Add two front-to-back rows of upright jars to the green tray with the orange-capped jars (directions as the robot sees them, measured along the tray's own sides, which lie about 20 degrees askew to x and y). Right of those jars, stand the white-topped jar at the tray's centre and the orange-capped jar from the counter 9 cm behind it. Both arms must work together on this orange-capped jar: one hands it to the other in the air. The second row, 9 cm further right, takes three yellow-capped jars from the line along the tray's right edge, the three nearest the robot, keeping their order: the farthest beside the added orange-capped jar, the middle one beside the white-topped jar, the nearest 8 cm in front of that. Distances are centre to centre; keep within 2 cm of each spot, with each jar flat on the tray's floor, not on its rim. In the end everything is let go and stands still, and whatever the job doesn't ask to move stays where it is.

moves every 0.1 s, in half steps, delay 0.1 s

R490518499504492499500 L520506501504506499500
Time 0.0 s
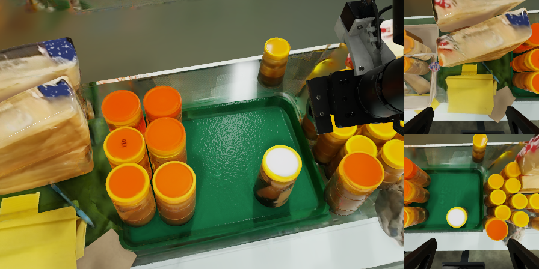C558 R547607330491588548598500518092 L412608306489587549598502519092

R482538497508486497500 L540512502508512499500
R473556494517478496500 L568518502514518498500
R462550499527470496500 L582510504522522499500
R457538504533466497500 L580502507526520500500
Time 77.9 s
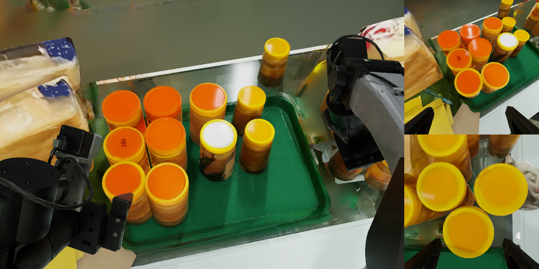C558 R574658342542590511518503402080 L462624306522566572596500471091

R522518517495496503500
R513512520
R505512519497496504462
R499512518497498504462
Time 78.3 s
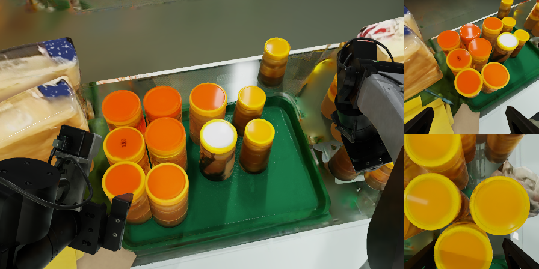C558 R578659342543590509518502402071 L462624306522566572596500471092

R498514514495498503480
R498514512495498503484
R498514512495498503484
R499514510497500504484
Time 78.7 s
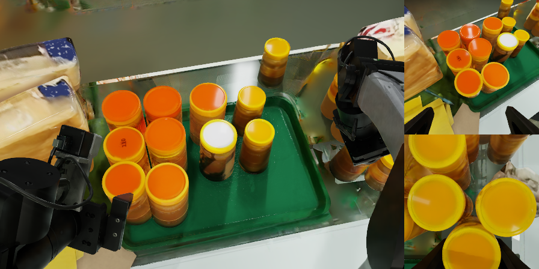C558 R578659343543590509519501402059 L462624306522566572596500471092

R499472508502502500490
R499430510507502497490
R491402507507502497490
R488382500507502495490
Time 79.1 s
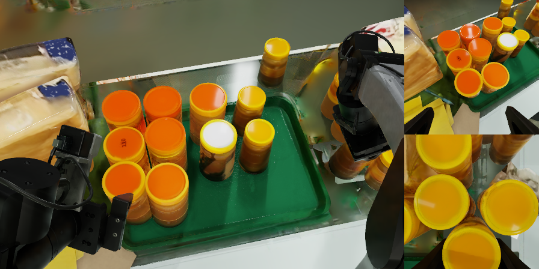C558 R578656345541591509520500402059 L462624306522566572596500471092

R468412485508494497490
R448448470508486497490
R427472457510478499490
R418478454514472500490
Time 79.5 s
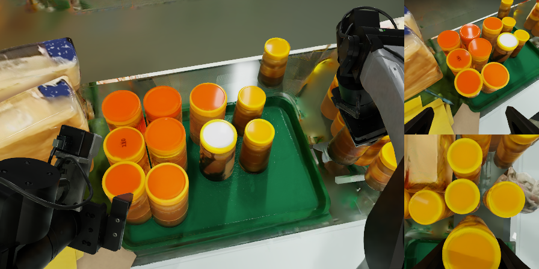C558 R573647345541590513525503403059 L462624306522566572596500471092

R426476467518472501490
R424474477524470501490
R421474485528468502490
R425478487526468502490
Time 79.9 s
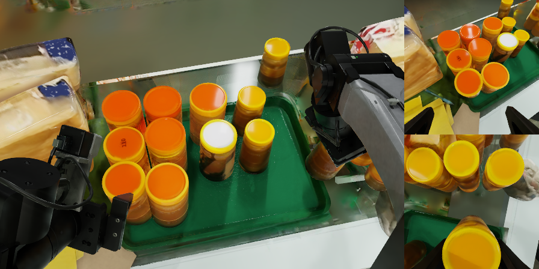C558 R560647338537590521540505408059 L462624306522566572596500471092

R423478489526468504490
R421478489528466504490
R425478489528468504490
R427484488524470503490
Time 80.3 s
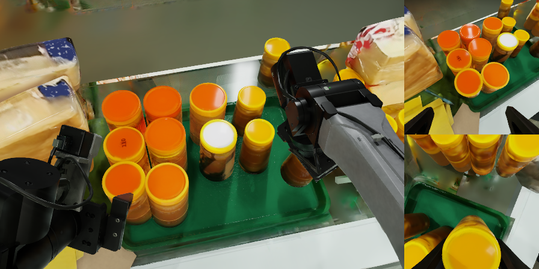C558 R548648334531589532556511418059 L462624306522566572596500471092

R435488491522474503490
R438494493518478503490
R448492495518482505490
R465484501518488505490
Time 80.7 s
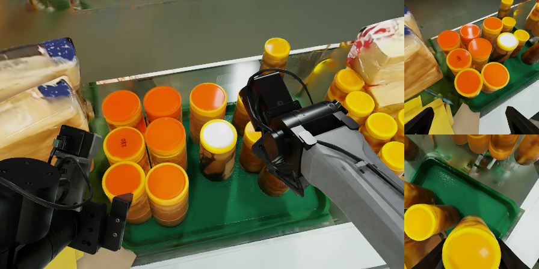C558 R537650330525589538568512428059 L462624306522566572596500471092

R477488503514494502490
R485494504512498502490
R487498504508500501490
R490504503506502499490
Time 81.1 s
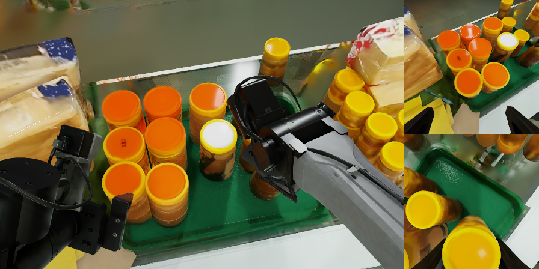C558 R534651329523589540572512431059 L462624306522566572596500471092

R490506503504502499490
R490510503502502498490
R492510501
R494506501504504499490
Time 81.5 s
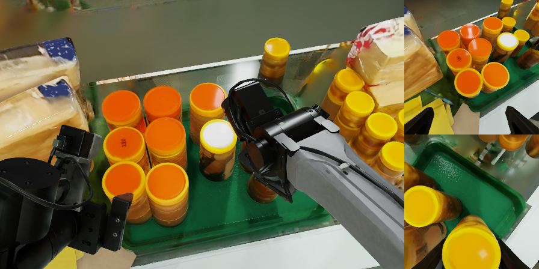C558 R532653329523590538573510432059 L462624306522566572596500471092

R493502503506504499490
R497498504506504499490
R497494504508504499490
R497492504510504501490
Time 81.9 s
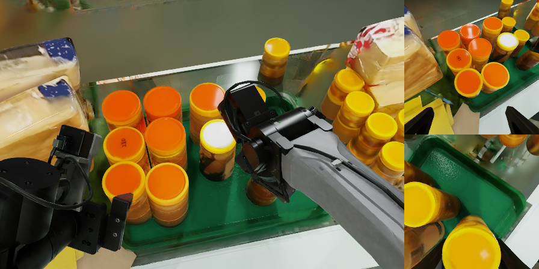C558 R532655329524590536573508432059 L462624306522566572596500471092

R499492506510504501490
R501492506508504499490
R503492505508502499490
R501492504506502499490
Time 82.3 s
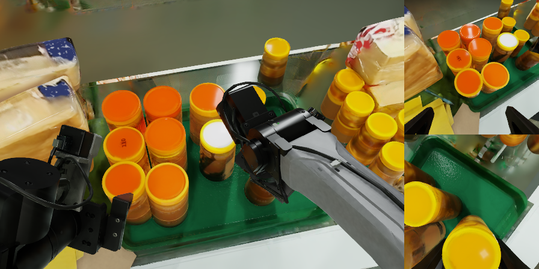C558 R531655329524590537572509431059 L462624306522566572596500471092

R502492502
R502492502
R502492502
R500494502
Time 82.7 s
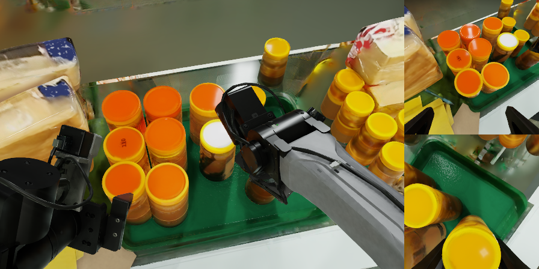C558 R531654329525589538571510431059 L462624306522566572596500471092

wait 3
R500512500494500497490
R500526500489498494490
R500538498485498492490
R500548498481500489490
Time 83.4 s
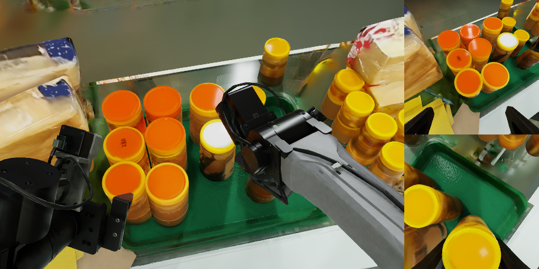C558 R532654329525589538571510431059 L462624306522566572596500471092

R502544498483500490490
R502536498485498492490
R503524496489498494514
R501524496489498494510
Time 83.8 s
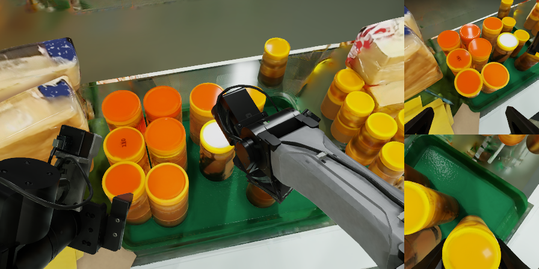C558 R532658329528590534572505430060 L462624306522566572596500471092

R501524494489498494508
R501524492486498496500
R499524490486498496500
R499526490486498496500
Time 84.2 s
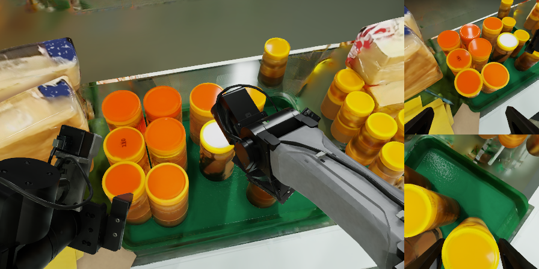C558 R532658330529589535571504430069 L462624306522566572596500471092

R499492490499498504500
R499456490514498512500
R499416490529498522500
R502392486540498528500
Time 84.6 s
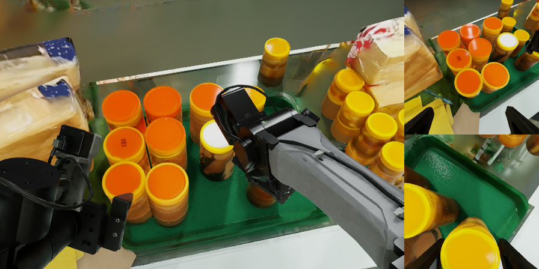C558 R532656330527589537571507430069 L462624306522566572596500471092

R502390488529490520500
R499398494514482512500
R493422505490472497500
R490436511476464486500
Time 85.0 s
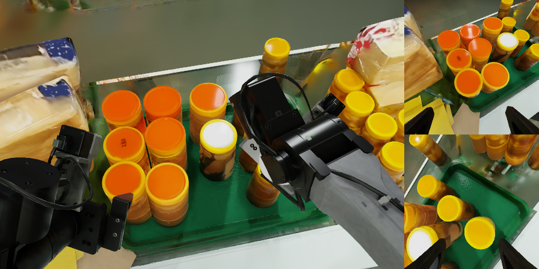C558 R532638331517582554572527436069 L462624306522566572596500471092

R493458509463460479500
R493472503455456473500
R497480493459460476500
R500482488464466481500
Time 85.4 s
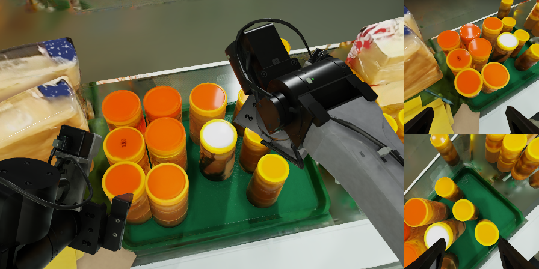C558 R529628337517586548583513447069 L462624306522566572596500471092

R505496480471476488500
R507504479477484493500
R507510479482490497500
R503506482488494500500
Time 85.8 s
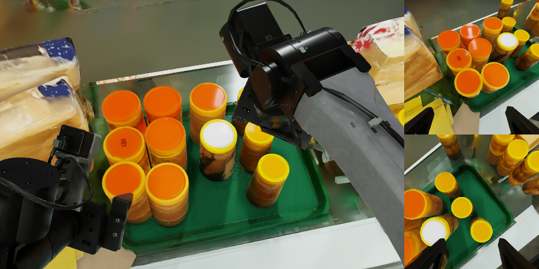C558 R529626337519588542589502455069 L462624306522566572596500471092

R502504488490496503500
R499504490492496503500
R499504492493498503500
R499504494
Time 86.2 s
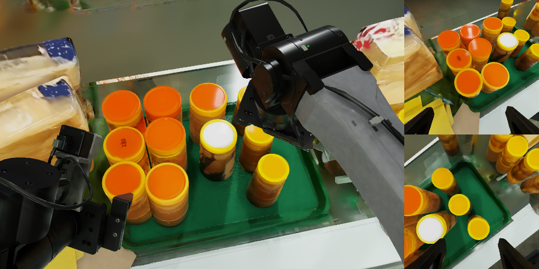C558 R529626336519590540590501456069 L462624306522566572596500471092

hold
hold
hold
hold
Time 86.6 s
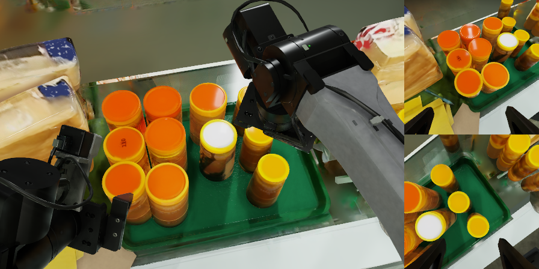C558 R529626335518591538590501457069 L462624306522566572596500471092

hold
hold
hold
hold
